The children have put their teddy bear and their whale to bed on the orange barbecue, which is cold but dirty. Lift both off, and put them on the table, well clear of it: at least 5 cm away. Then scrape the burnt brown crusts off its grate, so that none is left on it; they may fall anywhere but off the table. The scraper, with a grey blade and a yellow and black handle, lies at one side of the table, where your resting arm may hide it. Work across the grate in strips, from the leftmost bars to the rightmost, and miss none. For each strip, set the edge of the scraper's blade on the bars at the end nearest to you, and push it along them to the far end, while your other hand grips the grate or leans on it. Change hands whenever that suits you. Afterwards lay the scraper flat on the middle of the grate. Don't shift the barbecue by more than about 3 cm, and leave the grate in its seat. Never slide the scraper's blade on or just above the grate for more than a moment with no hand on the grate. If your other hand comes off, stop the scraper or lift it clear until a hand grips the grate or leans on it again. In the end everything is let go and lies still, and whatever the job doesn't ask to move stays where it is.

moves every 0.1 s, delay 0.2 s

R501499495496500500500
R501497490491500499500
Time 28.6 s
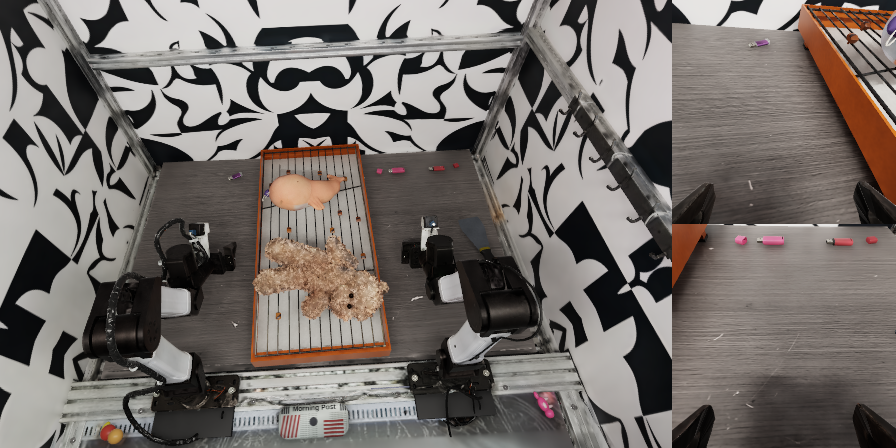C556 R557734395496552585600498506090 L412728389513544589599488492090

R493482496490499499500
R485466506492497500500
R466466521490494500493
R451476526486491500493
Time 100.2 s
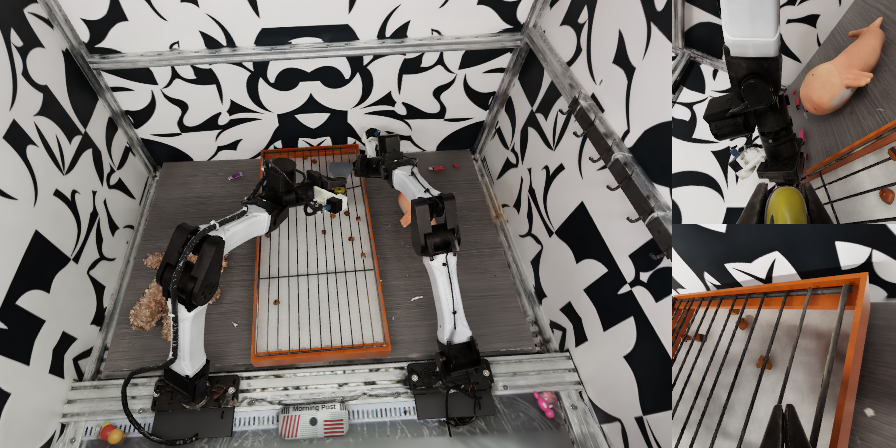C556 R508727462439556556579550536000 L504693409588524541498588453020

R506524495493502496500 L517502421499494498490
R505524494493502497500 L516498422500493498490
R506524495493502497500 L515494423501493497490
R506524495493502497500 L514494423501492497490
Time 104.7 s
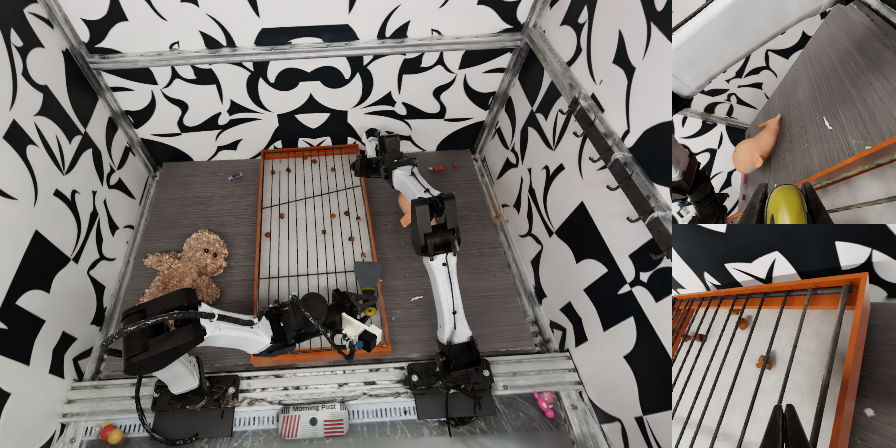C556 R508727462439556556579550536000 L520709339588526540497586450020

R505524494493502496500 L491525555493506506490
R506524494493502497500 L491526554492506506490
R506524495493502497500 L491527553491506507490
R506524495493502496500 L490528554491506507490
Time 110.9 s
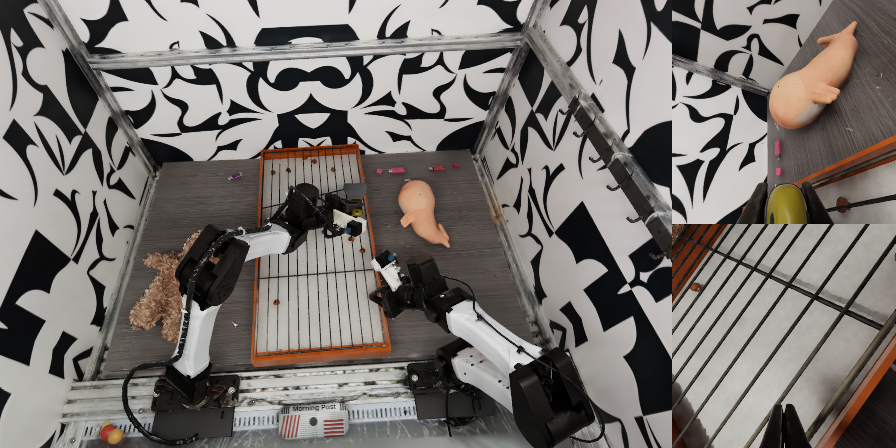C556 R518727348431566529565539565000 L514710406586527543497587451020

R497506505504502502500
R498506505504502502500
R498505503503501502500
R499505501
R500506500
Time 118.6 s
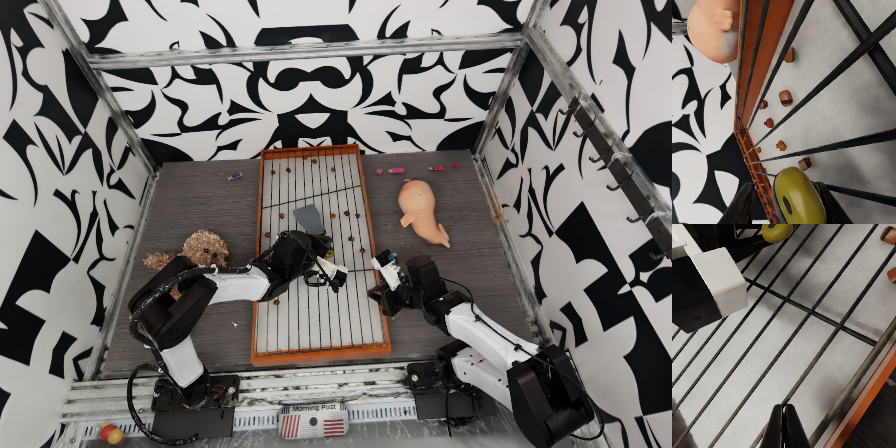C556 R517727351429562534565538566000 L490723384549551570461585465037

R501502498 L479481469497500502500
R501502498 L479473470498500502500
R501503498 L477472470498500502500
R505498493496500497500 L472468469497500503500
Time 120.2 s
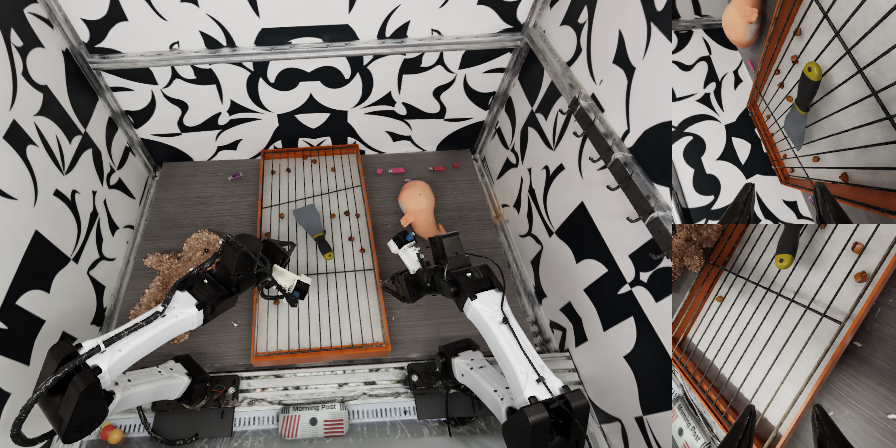C556 R527705347435571528570541558035 L469698364548553570461584463037

R491470513513496506500 L501489500
R491469514514496507500 L500496500
R490469515515496507500
R492472514513497506500 L499502500
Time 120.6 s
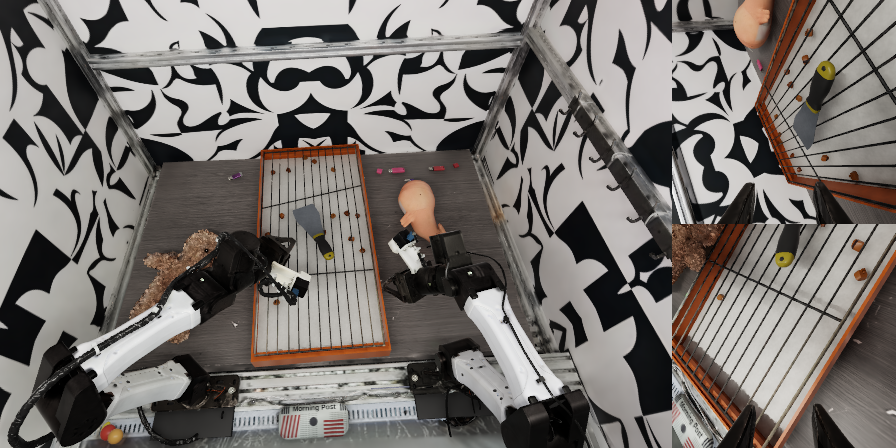C556 R527705347435571527570541559035 L470694365550550570462586465037

R493480512511498504500
R496488509507499503500
R498494506504499502500
R499497503
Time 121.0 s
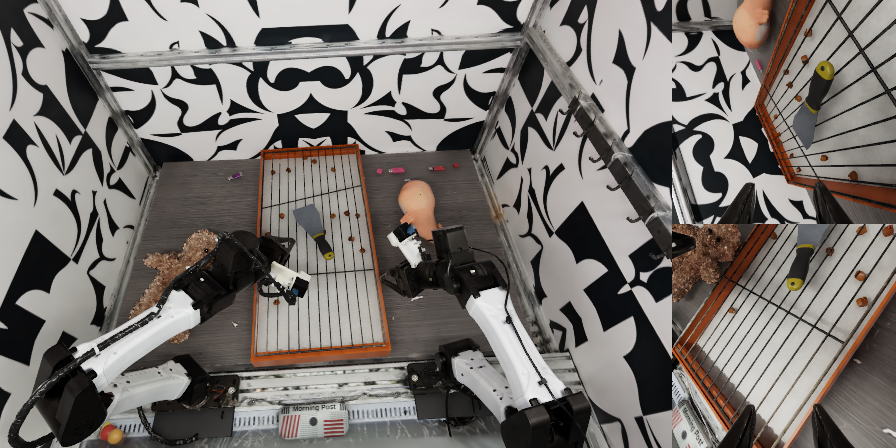C556 R525699349432566530567540563035 L470694365550551570462586465037

hold
hold
hold
hold
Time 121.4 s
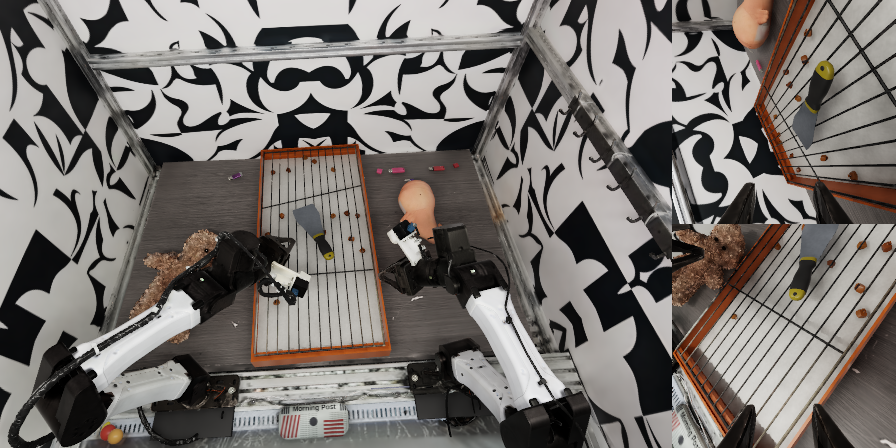C556 R525697350430564532565538566035 L469694365550551570462586465037

hold
hold
hold
hold
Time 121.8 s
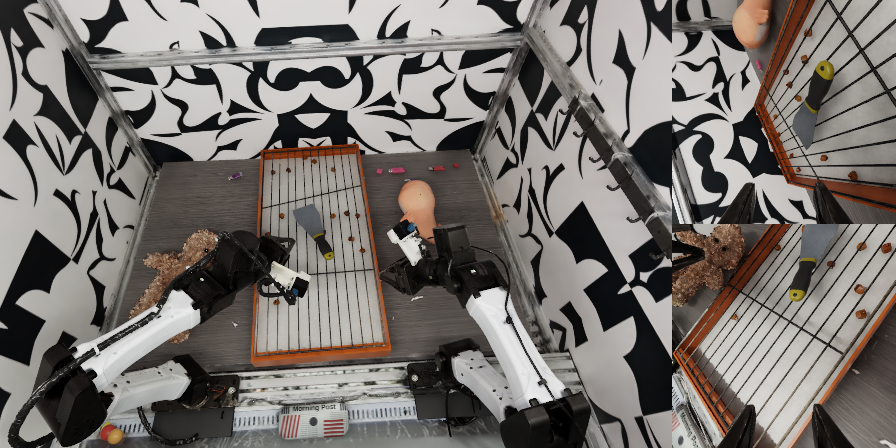C556 R525697351430563532565538566035 L469694365550551570462586465037

hold
hold
hold
hold
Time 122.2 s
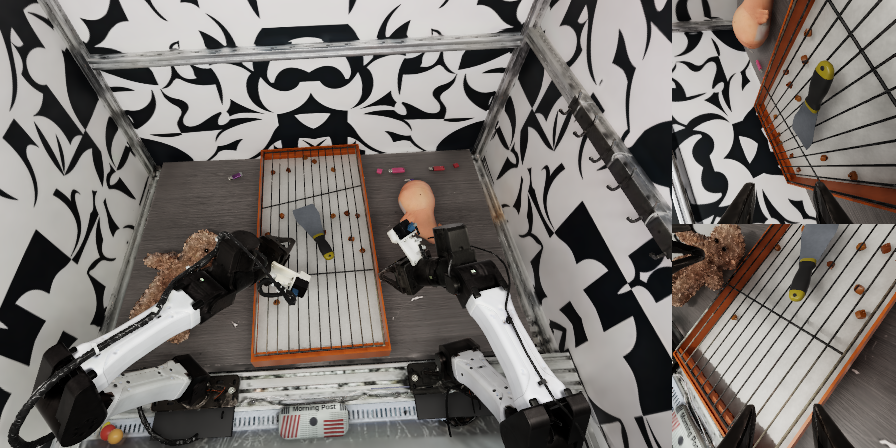C556 R525697351430563533565538566035 L469694365550551570462586465037

hold
hold
hold
hold
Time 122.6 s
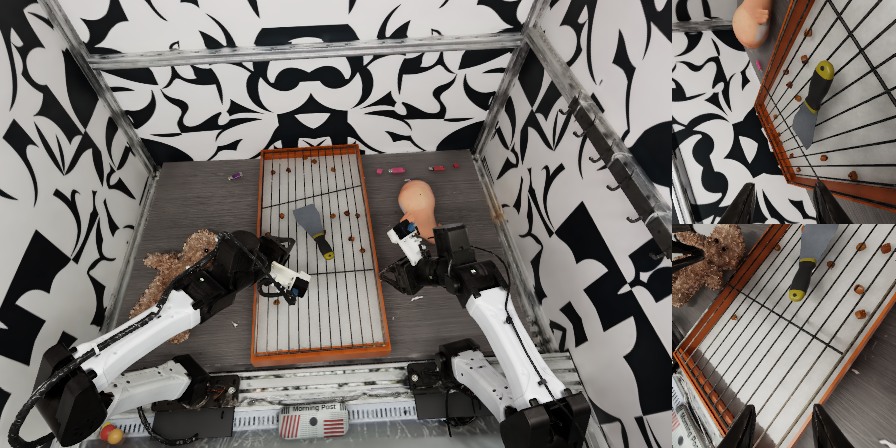C556 R525697351430563533565538566035 L469694365550551570462586465037

done
